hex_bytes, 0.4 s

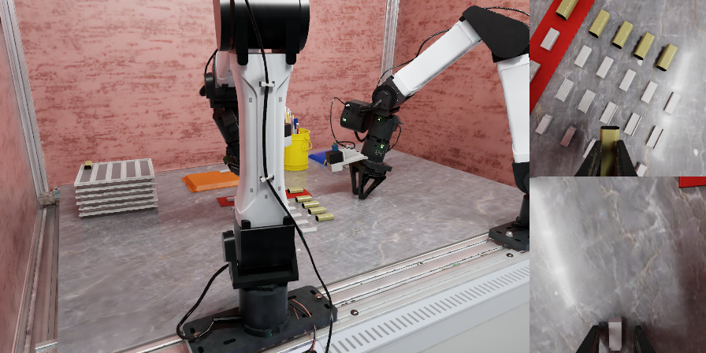R 239 343 884, -25 97 -6, -22 0 98, 31. L 0 274 740, 35 87 34, 70 0 -72, 15. Camera 360, 0 32 95, 100 0 0

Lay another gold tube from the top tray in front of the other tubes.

800800800800800800AA3948A3794E70A7F89B1E70
